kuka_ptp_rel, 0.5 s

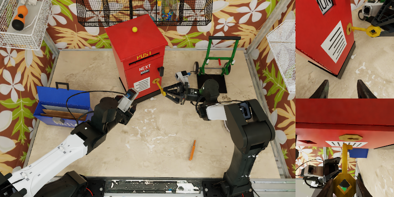R joints 13 117 51 70 -70 91, 381 -54 157, 13 99 1, 3 1 -100, 34. L joints -35 70 41 -1 -5 12, 321 94 180, 75 -43 -50, -59 -77 -22, 45. Camera -5 10 855, 45 2 -89, 1 -100 -2

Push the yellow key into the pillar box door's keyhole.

R: PTP_REL {A1 -0.01, A2 -0.18, A3 0.11, A4 -0.84, A5 -0.06, A6 -0.54}
R: GRIP(26.5)
L: GRIP(45.1)
